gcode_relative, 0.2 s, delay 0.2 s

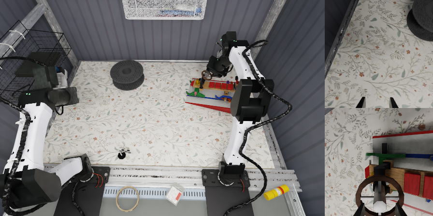R 475 -262 168, 36 27 -90, -26 -89 -37, 35. L 266 360 226, 63 14 -76, 21 -98 0, 28. Camera -189 -47 818, 56 3 -83, 3 -100 -1

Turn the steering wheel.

T1 G91 G1 X0.8 Y0.4 Z-1.9 A0.0 B0.0 C0.0 S34.9
T2 G91 G1 X0.0 Y0.0 Z0.0 A0.0 B0.0 C0.0 S28.4
